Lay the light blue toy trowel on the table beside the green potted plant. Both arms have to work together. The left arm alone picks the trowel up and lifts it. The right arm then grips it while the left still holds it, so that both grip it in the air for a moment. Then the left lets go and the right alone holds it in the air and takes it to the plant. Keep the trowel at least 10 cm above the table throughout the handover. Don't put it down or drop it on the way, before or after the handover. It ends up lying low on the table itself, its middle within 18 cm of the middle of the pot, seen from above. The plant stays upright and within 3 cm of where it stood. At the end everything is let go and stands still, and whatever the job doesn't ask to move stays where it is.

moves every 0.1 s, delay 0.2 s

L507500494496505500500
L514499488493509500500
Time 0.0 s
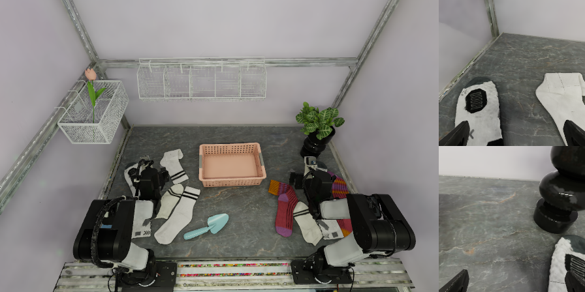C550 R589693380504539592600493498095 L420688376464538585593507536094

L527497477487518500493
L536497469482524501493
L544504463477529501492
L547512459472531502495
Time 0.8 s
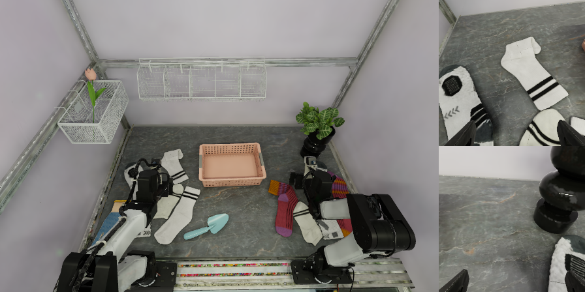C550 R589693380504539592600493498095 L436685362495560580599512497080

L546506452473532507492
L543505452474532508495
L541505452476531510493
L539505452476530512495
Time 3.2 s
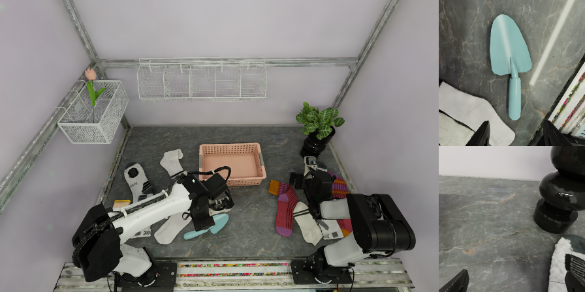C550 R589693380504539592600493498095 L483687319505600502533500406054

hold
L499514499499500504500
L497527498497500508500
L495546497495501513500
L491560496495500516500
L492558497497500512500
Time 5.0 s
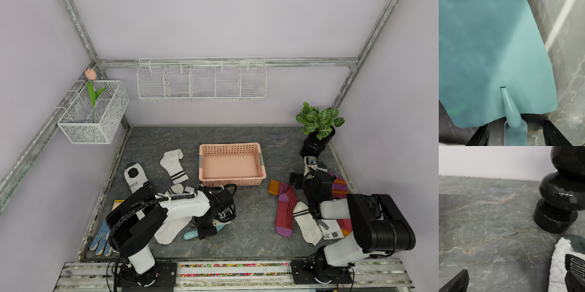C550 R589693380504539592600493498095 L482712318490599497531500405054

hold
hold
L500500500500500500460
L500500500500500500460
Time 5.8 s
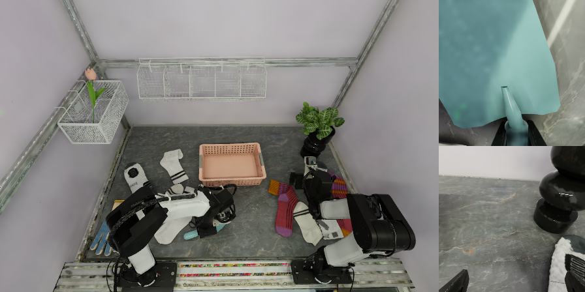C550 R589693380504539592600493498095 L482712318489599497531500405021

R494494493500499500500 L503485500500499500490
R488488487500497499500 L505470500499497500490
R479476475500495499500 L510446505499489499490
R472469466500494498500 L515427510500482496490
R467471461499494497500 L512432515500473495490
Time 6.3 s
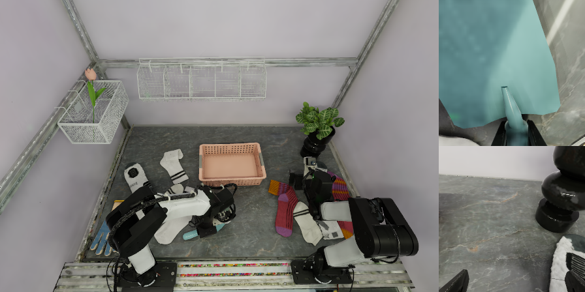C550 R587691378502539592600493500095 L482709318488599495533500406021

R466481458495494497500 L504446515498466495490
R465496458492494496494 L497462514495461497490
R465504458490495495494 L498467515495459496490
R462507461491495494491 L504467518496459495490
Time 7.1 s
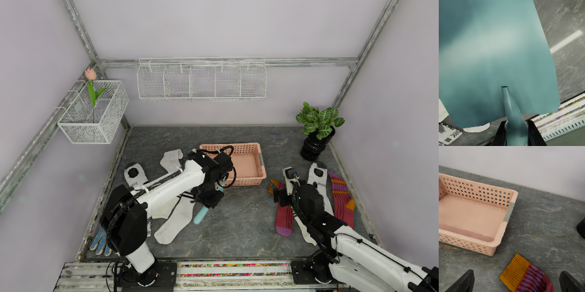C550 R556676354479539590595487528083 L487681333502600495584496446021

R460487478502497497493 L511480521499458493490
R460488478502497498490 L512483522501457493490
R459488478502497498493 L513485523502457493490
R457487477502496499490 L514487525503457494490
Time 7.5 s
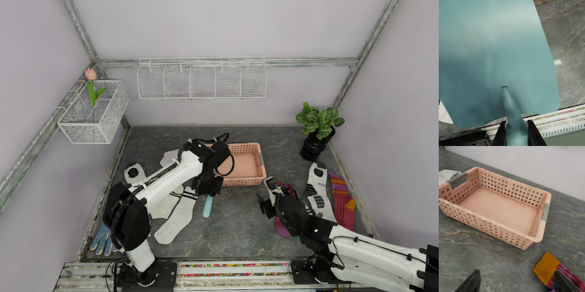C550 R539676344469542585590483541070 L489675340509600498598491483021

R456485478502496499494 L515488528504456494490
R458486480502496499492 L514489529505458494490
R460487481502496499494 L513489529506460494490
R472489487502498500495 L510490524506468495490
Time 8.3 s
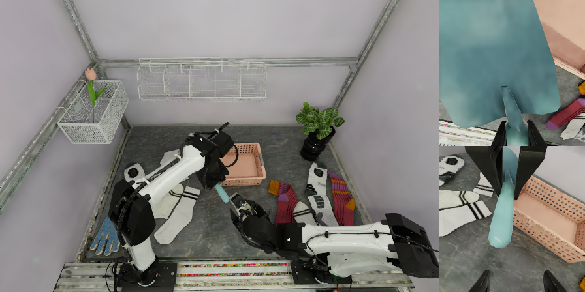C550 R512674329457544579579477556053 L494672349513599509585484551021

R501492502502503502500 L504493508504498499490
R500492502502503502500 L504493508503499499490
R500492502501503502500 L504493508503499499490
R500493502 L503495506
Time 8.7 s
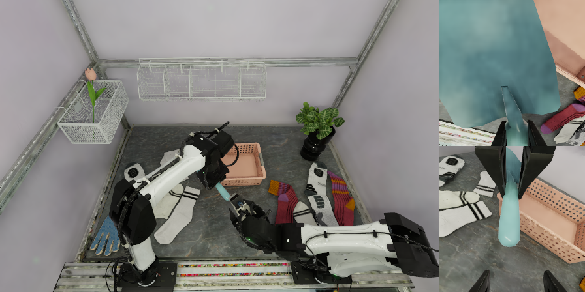C550 R512674329457544579580476556053 L494672350513599511582483555021

R500495501 L501498503
hold
hold
hold
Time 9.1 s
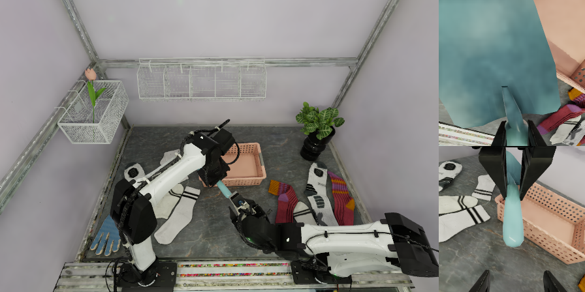C550 R512672330458542580581478554053 L495670352514598513581481555021

hold
hold
R494500506500499500500
R489500512
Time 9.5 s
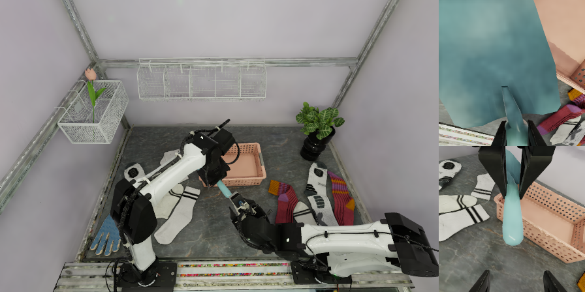C550 R512672330459543581581477554053 L495670352514598513581481555021

R483500519500498500500
R478500524500496501500
R478499522500495501500
R478497519500495502500
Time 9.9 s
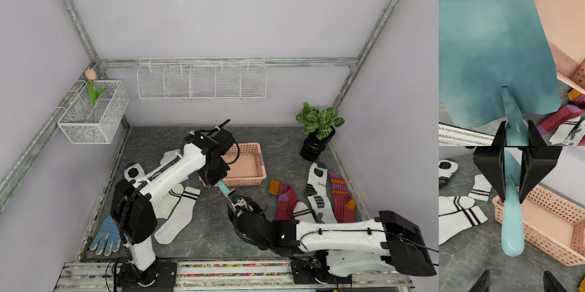C550 R510672333461543581582476552053 L495670352514598513581481555021

R481496513501495502500
R484497510501495502500
R489498506500496502500
R492499503500496501500
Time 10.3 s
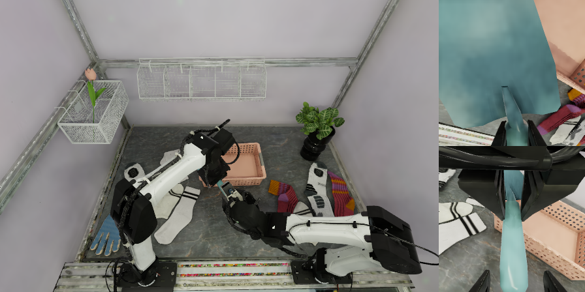C550 R505672339460543581582477553053 L495670352514598513581481555021

R493498502500497501500
R494499501500497501500
R495500501500497501500
R496501501500497501500
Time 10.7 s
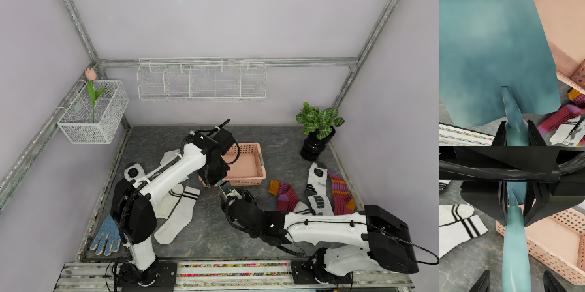C550 R504672340459543581581477554053 L495670352514598513581481555021

R497501501
R498502501
R499502500
R500503500
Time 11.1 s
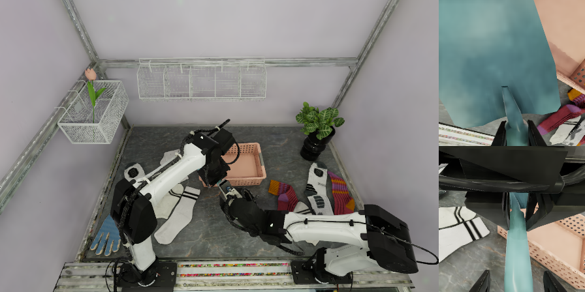C550 R503671341457542580580478555053 L495670352514598513581481555021

R501502500
R502502500
R502502500
R502502500
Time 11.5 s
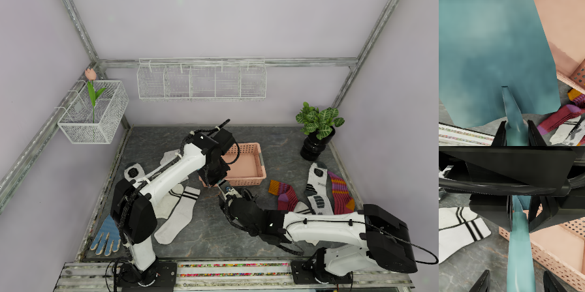C550 R502671341456542579580478556053 L495670352514598513581481555021

R502502499
R502502499
R502502499500500499460
R502502500500500499460
R501501500500500499466
R499501498499499500477
R499501498499499500477
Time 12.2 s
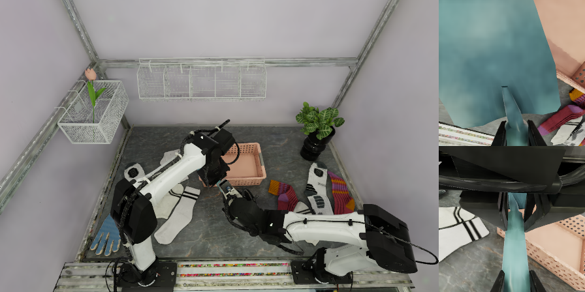C550 R503672341457542580580477555025 L495670352513598513581482555021

R499501498499499500477
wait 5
L501499501501500499532
L501499501501500499532
L501499500500500499526
R501498502 L498500497
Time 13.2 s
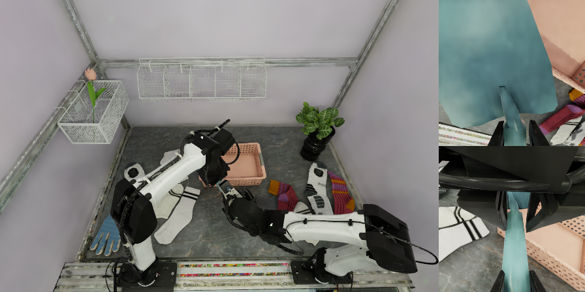C550 R503672341456543579580478556025 L495670352514598514581481555038

R501496502 L496501496
R501496502 L496501496
R501496502 L494489494
R501496502 L493476492
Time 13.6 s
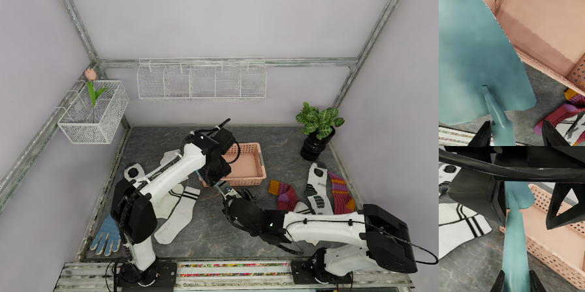C550 R502673340456544578579477557025 L496670353515598514581479555051

R501496502 L476467492501504504500
R501497502 L459465490502508506500
R513498508501504502490 L436480489503513511500
R524499515499506502490 L423489491505516514500
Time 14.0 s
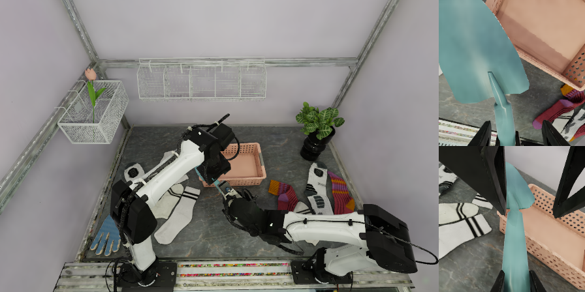C550 R503673340456544578579477557025 L494664352515598515582479554051

R545500526497510503490 L422500491506519515500
R557499534495512504490 L427507493505521516500
R563504534493511504490 L447507496504519513500
R562508532491509504490 L463505499504516510500
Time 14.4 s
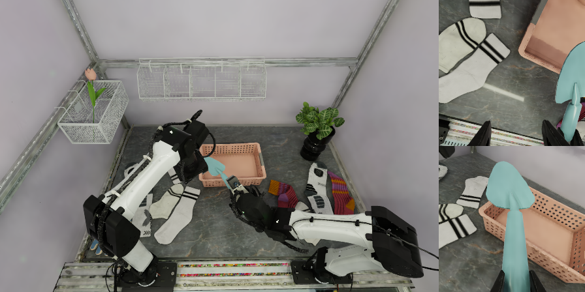C550 R513673347463543582585479549025 L472660350508598517588485545051

R560512530490507503490 L481502501504512507500
R558513529490506503490 L490502501503508505500
R555515530490505503490 L493501502503505504500
R552516531490504503490 L494501501502503503500
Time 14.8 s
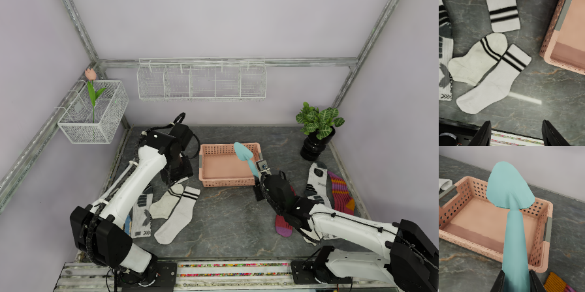C550 R537672360477546586594487532025 L462661349502598518594492533051

R548519535490503503490 L494501500502502502500
R544522539491502503490 L494501500
R537522548493500504490 L495500500
R532515555496500505490 L497499501
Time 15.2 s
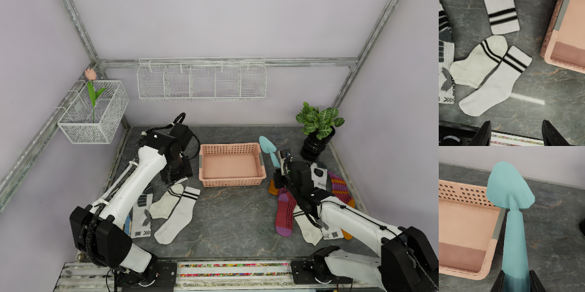C550 R560678372489553584598493517025 L461661349501598519595493530051

R525510559500499505490
R522509558501498505490
R513505545502497504490
R507502534503496503490
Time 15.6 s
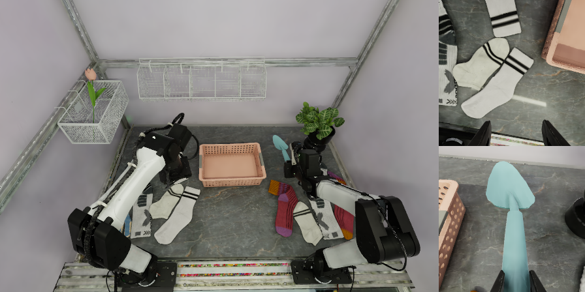C550 R576688387496561579600497508025 L460661349500598520595493529051

R498496520503495502490
R494495514503495502490
R492495510502495501490
R493496509502495501490
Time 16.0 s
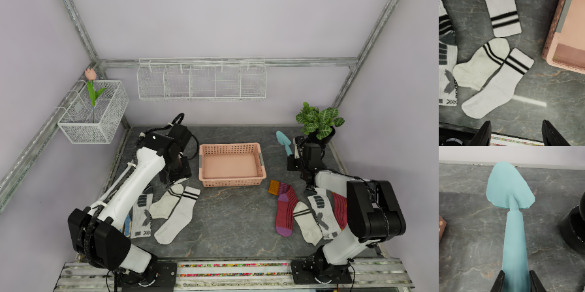C550 R580690396495561579600499506025 L460661349500598520595494529051

R494497508502496501490
R494497508501496501490
R495497506501497500490
R497498504
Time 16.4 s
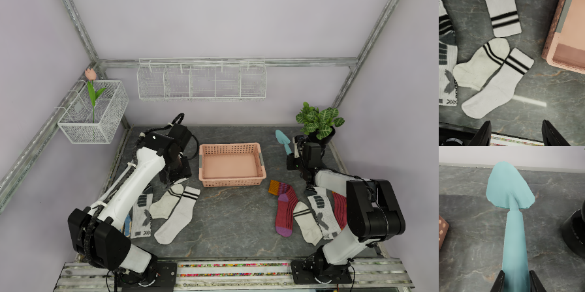C550 R580690397494560579600500508025 L460661349500598520595494529051

hold
hold
hold
hold
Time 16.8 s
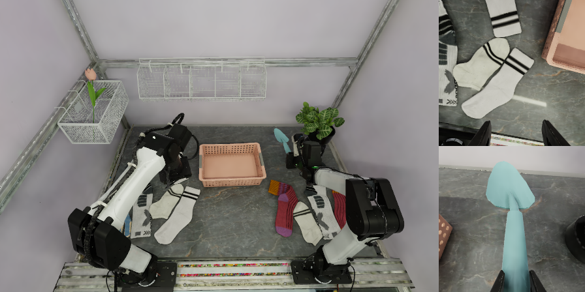C550 R579689398492560580599500510025 L460661349500598520595494529051

hold
R503510502
R507520505
R511535509
R516544510
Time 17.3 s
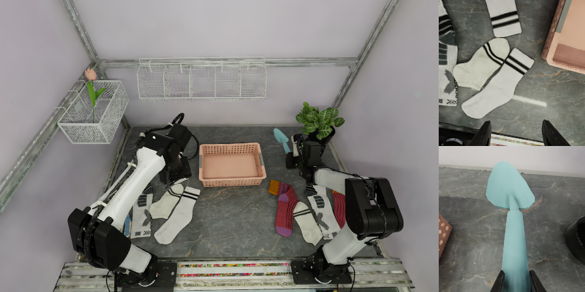C550 R579690399492560580599499511025 L460661349500598520595494529051

R515542509
R512536507
R507524505503499501490
R505518503503499501490
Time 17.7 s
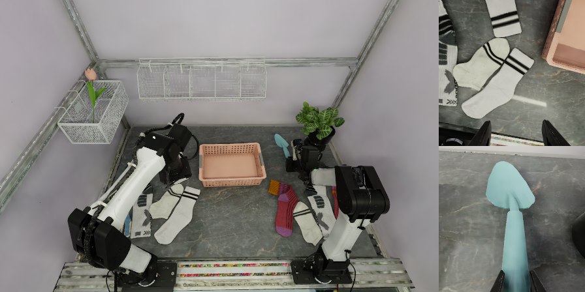C550 R583704402493562578600500509025 L460661349500598520595494529051

R504512501
R503510499
R502508497
R501506496
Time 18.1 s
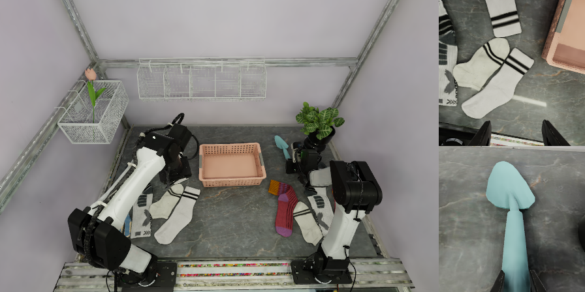C550 R585709404492560580599500510025 L460661349500598520595494529051

R501506495
R502506494
R502507494
R502507494
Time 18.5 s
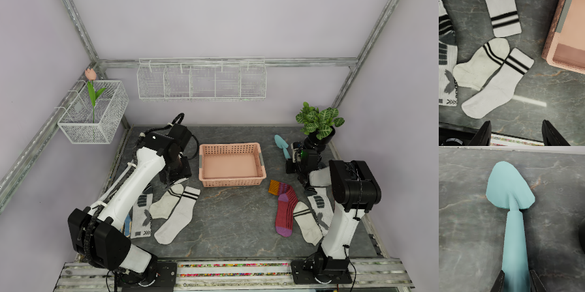C550 R585709405492558581599500510025 L460661349500598520595494529051

R501507494
R501506494
R500504496
R500502498
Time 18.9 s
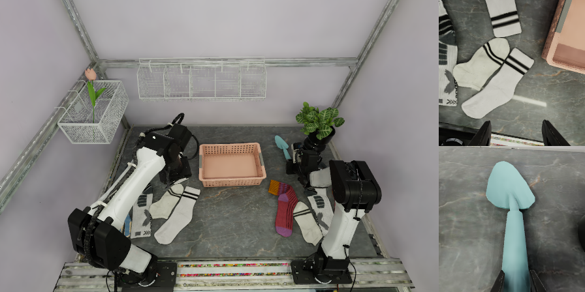C550 R585710404492559580599500510025 L460661349500598520595494529051

hold
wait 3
R500501499499500500524
R500501499499500500524
R500501499499500500520
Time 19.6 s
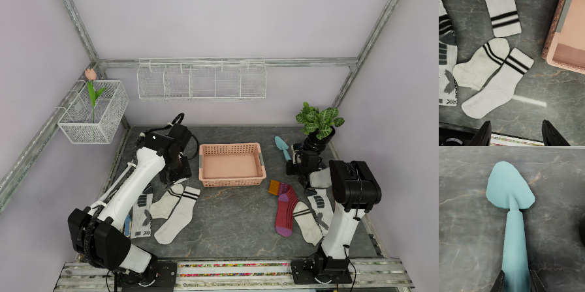C550 R585711404492559580599500510026 L460661349500598520595493529051

hold
hold
hold
R499491496
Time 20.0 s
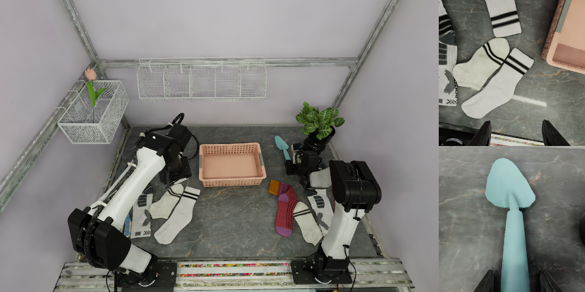C550 R585711404492559580599500510047 L460661349501598520595493529051

R498481493
R493463485
R489447478
R486440477503500500500
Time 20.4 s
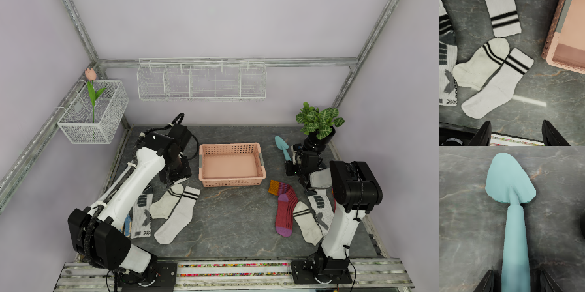C550 R585710402492561578599501510047 L460661349501598520595493529051

R483444476
R487464479
R493481481497503500500
R498493488497503500500
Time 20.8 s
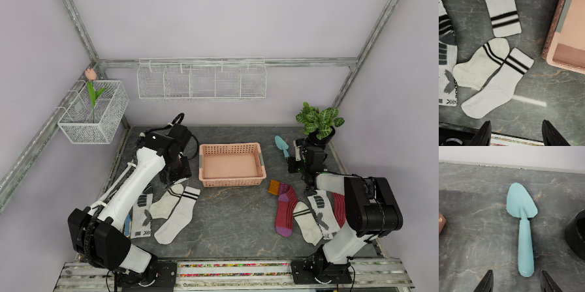C550 R581692396489557581599500513047 L460661349501598520595493529051

R500497492498503500500
R500495496
R500492499
R500490500502502500500
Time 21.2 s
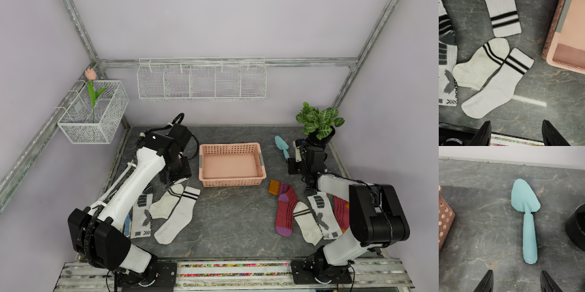C550 R580691392490561579599500513047 L460661349501598520595493529051

R500489501503502500500
R499490501503502500500
R500492501
R500496501
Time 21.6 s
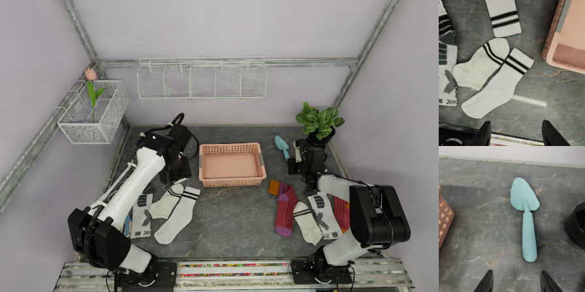C550 R580690391491561579599500512047 L460661349501598520595493529051

hold
hold
hold
hold
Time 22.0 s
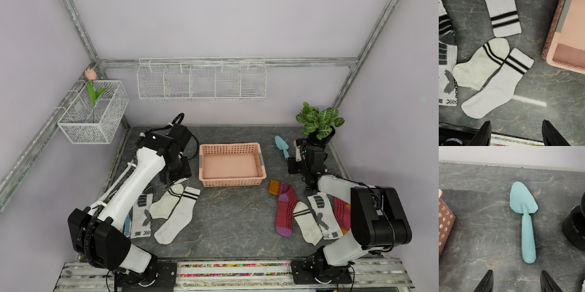C550 R580689392492560580599500510047 L460661349501598520595493529051

hold
hold
hold
hold
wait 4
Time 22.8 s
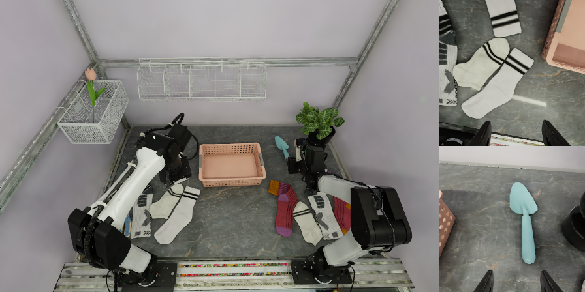C550 R580689392492559580599500510047 L460661349501598520595493529051

hold
hold
hold
hold
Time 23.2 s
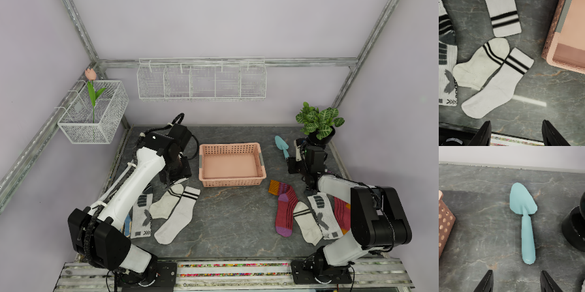C550 R580689392492559580599500510047 L460661349501598520595493529051

done
